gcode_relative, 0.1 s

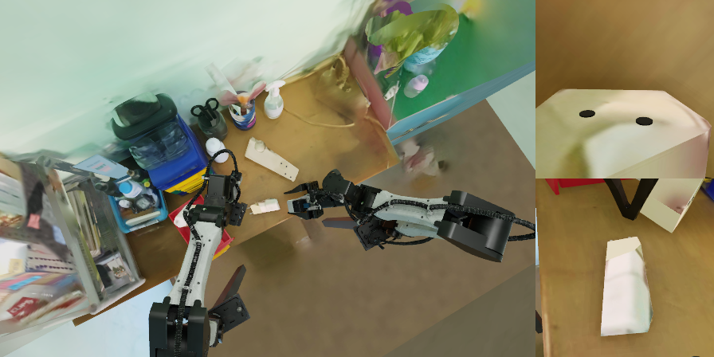R 206 -65 52, 34 79 -51, 94 -30 16, 56. L 289 106 22, 12 -12 -99, -76 -66 -1, 73. Camera 189 23 928, 13 -7 -99, -48 -88 0

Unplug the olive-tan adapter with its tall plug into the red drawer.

T1 G91 G1 X0.0 Y0.0 Z0.0 A0.0 B0.0 C0.0 S56.2
T2 G91 G1 X0.0 Y0.0 Z0.0 A-1.0 B-0.6 C0.0 S74.1
